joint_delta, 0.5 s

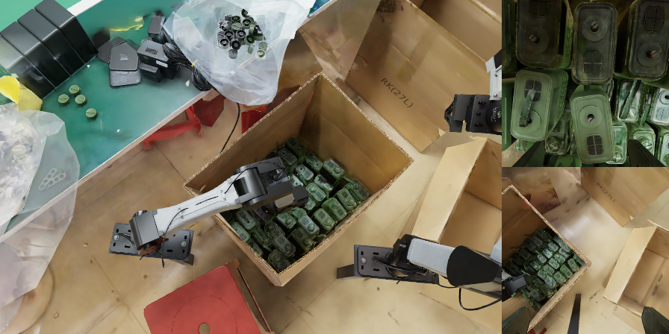R joints -12 76 99 -85 -5 -12, 267 -362 876, 47 -2 -88, 0 -100 2, 92. L joints -63 173 93 -20 -15 -118, 194 33 250, 16 27 -95, 81 -58 -3, 69. Camera -99 47 1487, 34 3 -94, 9 -100 0

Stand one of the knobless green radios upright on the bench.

L499511509504499497499
